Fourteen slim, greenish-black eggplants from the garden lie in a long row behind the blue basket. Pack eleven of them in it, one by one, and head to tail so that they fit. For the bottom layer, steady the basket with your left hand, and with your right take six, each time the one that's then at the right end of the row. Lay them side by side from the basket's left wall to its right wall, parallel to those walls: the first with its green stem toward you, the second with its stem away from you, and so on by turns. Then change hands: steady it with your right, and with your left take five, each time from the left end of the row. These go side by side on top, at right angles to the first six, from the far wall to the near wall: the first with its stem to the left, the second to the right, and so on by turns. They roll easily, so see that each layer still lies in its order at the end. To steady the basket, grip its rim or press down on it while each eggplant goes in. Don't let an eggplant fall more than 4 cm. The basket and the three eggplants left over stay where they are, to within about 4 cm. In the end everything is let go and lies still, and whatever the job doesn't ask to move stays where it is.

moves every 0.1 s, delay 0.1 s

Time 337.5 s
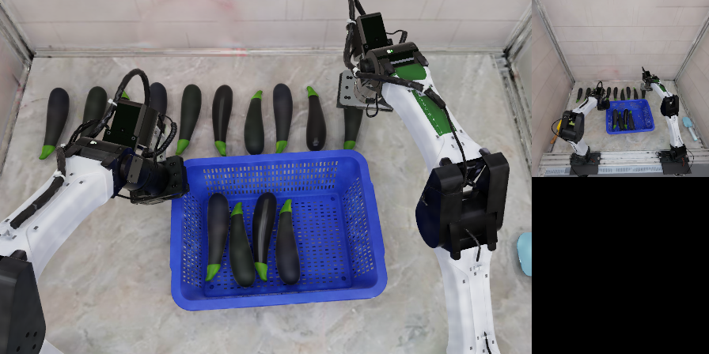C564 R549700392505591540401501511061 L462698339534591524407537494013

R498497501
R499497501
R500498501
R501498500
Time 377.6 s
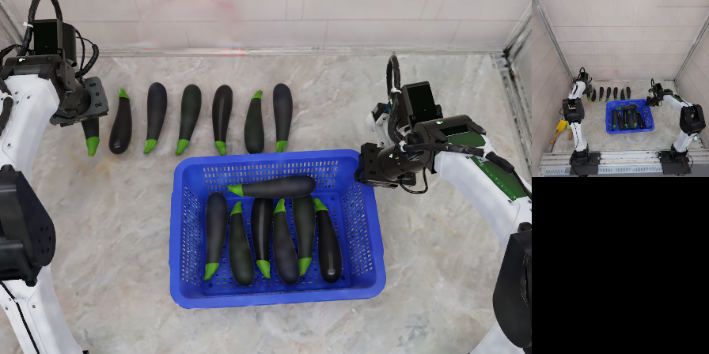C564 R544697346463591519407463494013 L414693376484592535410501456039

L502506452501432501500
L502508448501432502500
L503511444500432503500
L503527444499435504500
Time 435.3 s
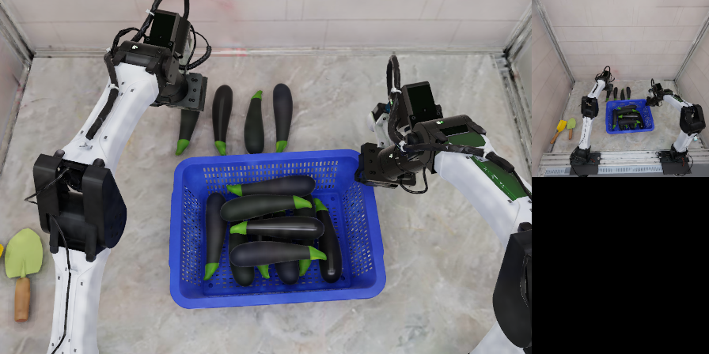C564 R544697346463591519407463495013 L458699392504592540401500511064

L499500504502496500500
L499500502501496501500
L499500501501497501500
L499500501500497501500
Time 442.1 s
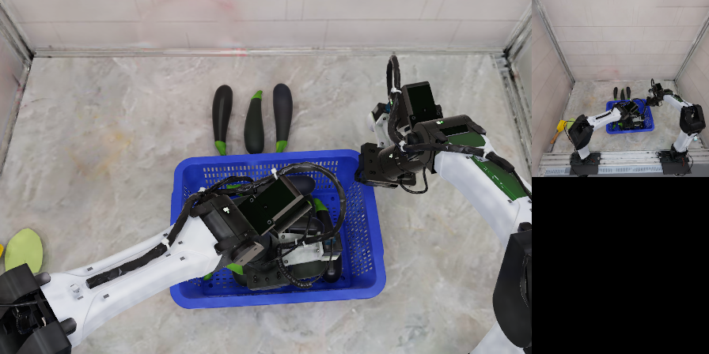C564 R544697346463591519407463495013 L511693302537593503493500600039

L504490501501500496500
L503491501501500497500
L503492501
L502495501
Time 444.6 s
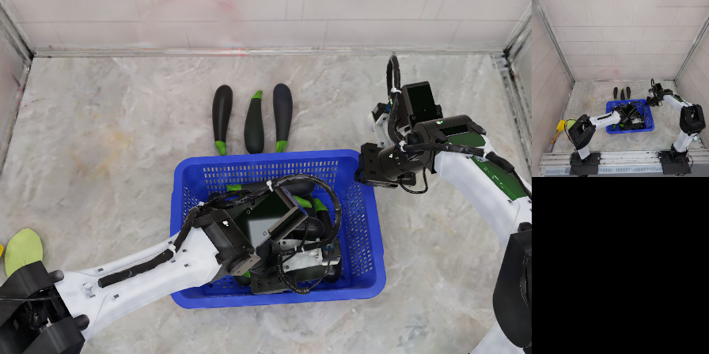C564 R544697346463591519407463495013 L513701302543590505494498600039

L496510497499500503508
L497505498
L496505496498500502500
L497504497
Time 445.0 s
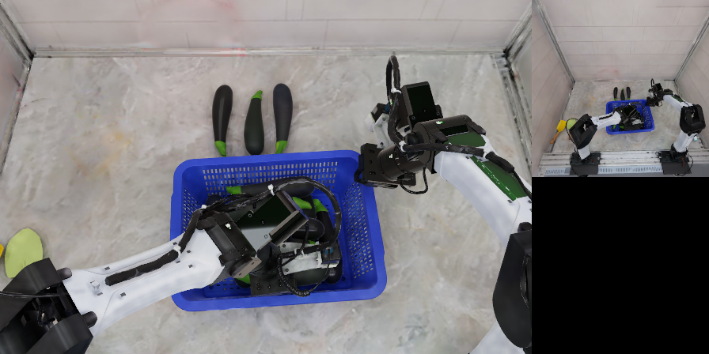C564 R544697346462591519407463494013 L512703302542591505494497600047

L497504497
L497504497
L497497497
L497490498
L497482498
L498474499
L496456502
L496440505
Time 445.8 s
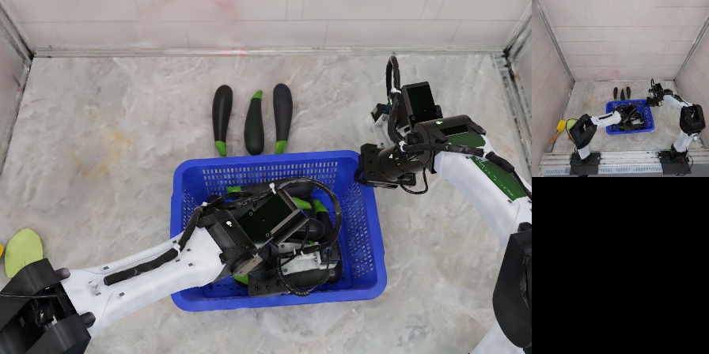C564 R544697346462591518407463494013 L510701300537593502493501600047

R500500501500500500538 L476431517503497494500
R500500501500500500538 L455430525504494492500
R500500500500500500522 L430445532504491491508
R501501498 L422460533504491491508
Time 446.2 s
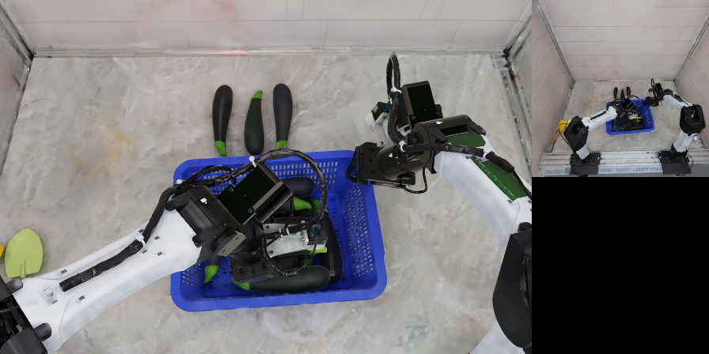C564 R544697347462590520408462494049 L499685308540591506484501599050

R503495496 L421477528504494492509
R506489495 L423487525504496493505
R511476492 L428488525505497492506
R515463489 L432486525507498491500
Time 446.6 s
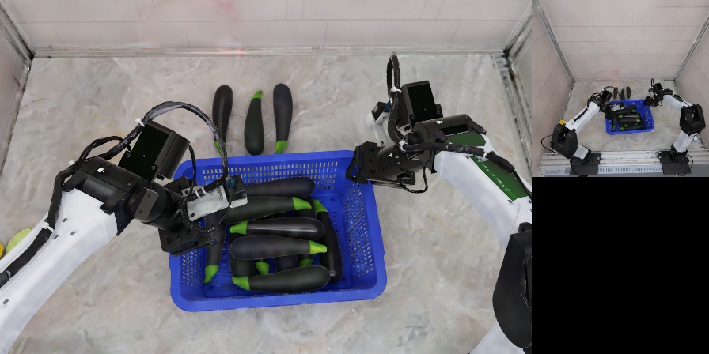C564 R544696346462591519407462495049 L474683317542590511470502595059

R517459488 L449484519508501492500
R515463486 L465484513508503493500
R508479485497497499500 L486485506507506495500
R504493486496496499500 L497486504506506496500
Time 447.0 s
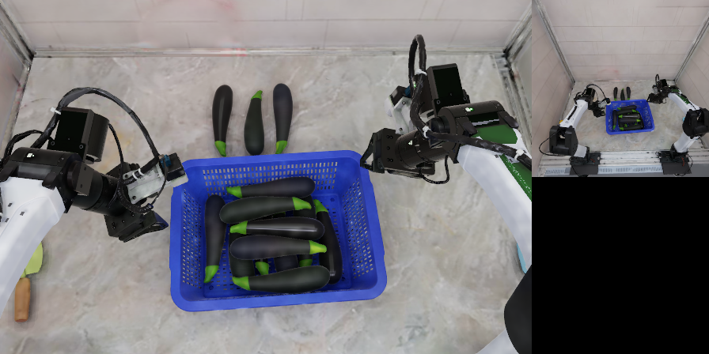C564 R549684346462590523407462495049 L456682323546588515463503593062

R501500488496497499500 L501486504506505497500
R501501491497497500500 L501487505506503497500
R500500493498497500500 L501487506506502497500
R500500494499497500500 L500487506506502497500
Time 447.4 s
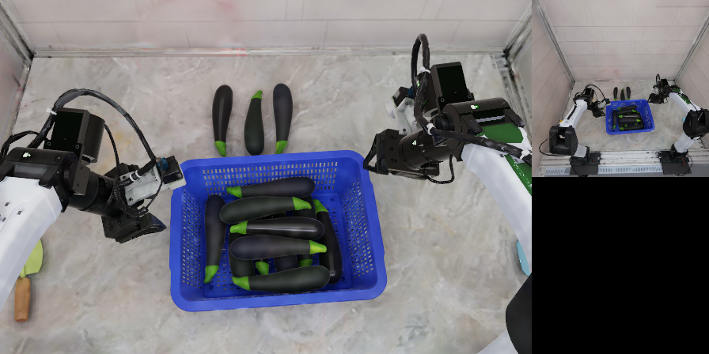C564 R550683344463591520407463495049 L456682322548587514467503594062

R500499495 L500487506505502498500
R500499497 L500488506505501498500
R500499498 L501491504503501499500
L500496500
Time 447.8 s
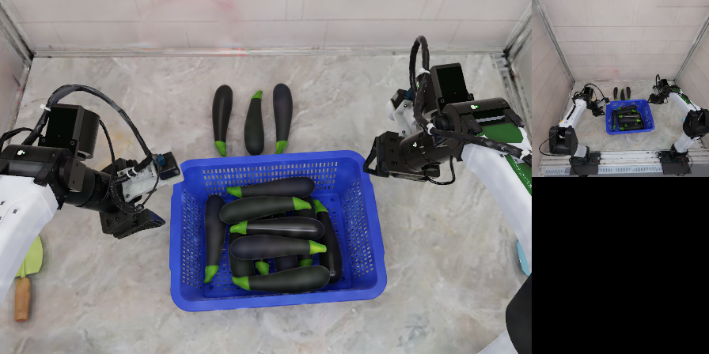C564 R549683343463591519407463494049 L456680324549585516468500595062

L500497500
hold
hold
hold
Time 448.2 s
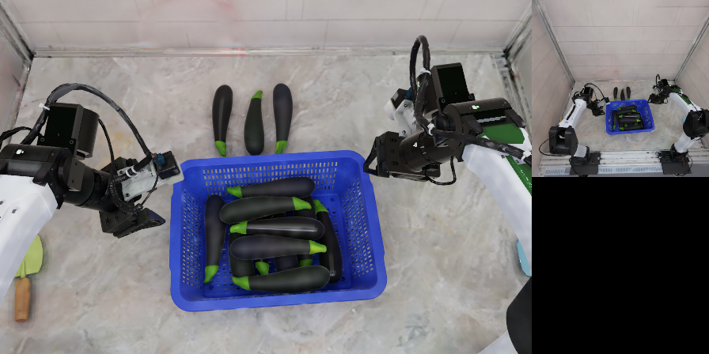C564 R549682343462591519407463493049 L456679324550585517469500595062

hold
hold
hold
hold
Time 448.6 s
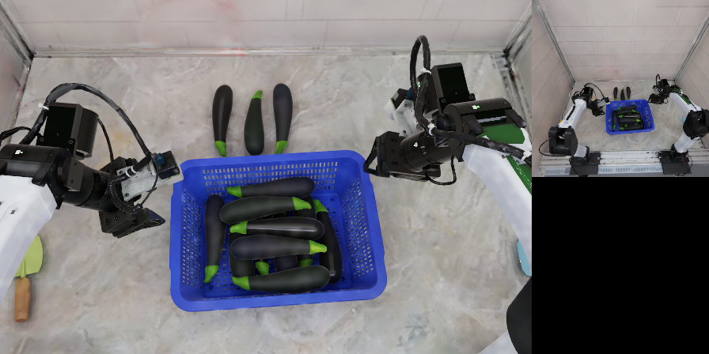C564 R549682343462591519407463493049 L456679324550585517469499595062

hold
hold
hold
hold
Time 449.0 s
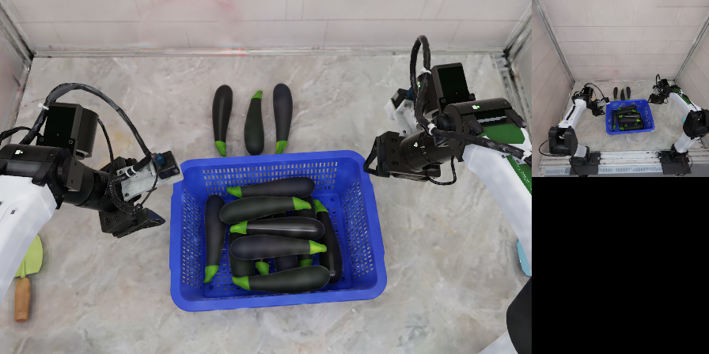C564 R549682343462591519407463493049 L456679324550585517469499595062

hold
hold
hold
hold
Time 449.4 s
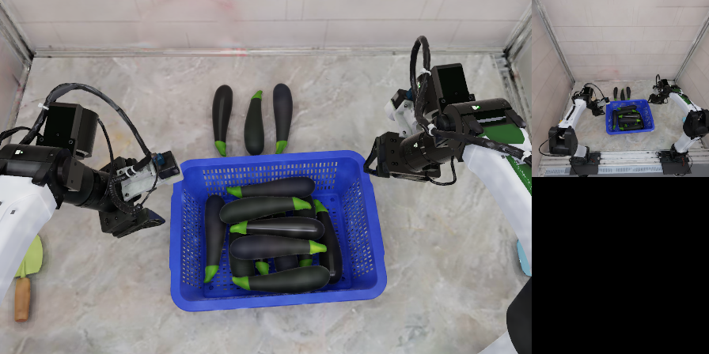C564 R550683343462591519407463493049 L456679324550585517469499595062

hold
hold
hold
hold
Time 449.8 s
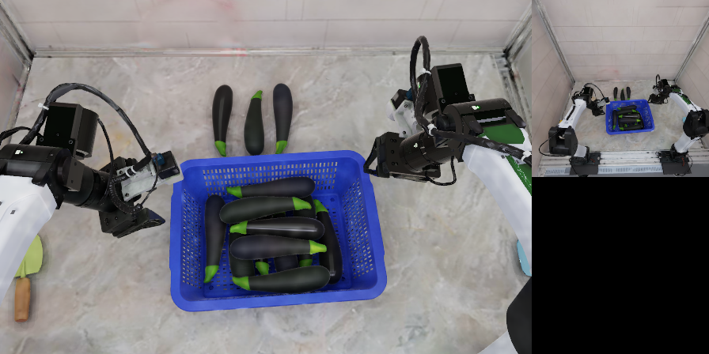C564 R550683343462591519407463493049 L456679324550585517469499595062

done
